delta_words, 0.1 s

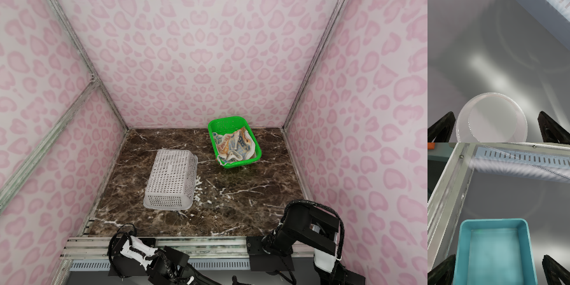R 418 878 -101, 8 68 -73, -99 -2 -12, 96. L 175 881 -133, 33 87 -35, -72 -1 -70, 96. Camera 904, 0 78 63, 100 0 0

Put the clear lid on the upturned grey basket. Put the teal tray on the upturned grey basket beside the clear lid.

R right 5 down 5 away 2 tipaway 1 ccw 2 open 1 L down 9 away 5 ccw 1 open 1
